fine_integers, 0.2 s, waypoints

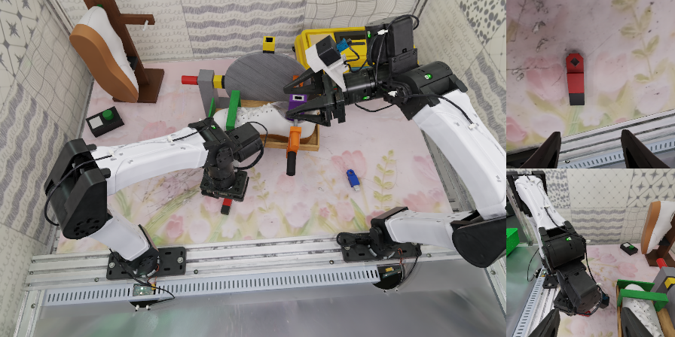R 195 -68 378, 3 96 -26, 100 -3 -1, 58. L 134 81 96, -4 -4 -100, -28 -96 5, 57. Camera -192 26 833, 48 -2 -88, -7 -100 -2
19517,-6793,37828,-14307,-13787,-10824,5793,13374,8140,9613,30648,-4419,-598,5745

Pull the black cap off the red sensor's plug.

19644,-6834,37786,-14346,-13792,-10890,5817,12304,9763,8009,31270,-4634,-1591,5804
